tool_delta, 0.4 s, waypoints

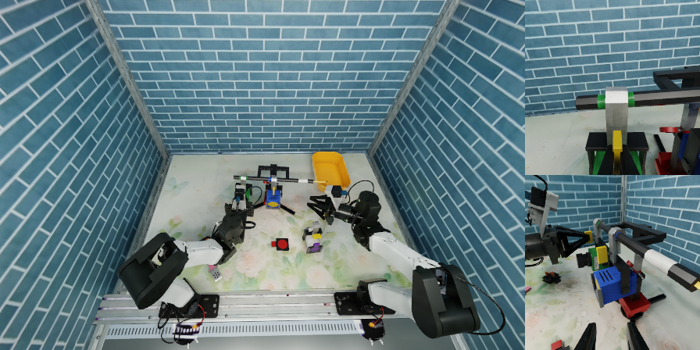R 185 667 423, -90 11 43, 43 0 90, 27. L -71 670 472, 7 -4 100, 100 5 -7, 7. Camera 877, 1 77 64, 100 -1 0

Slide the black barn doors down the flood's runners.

R501500500500500500499 L500500500499499500517
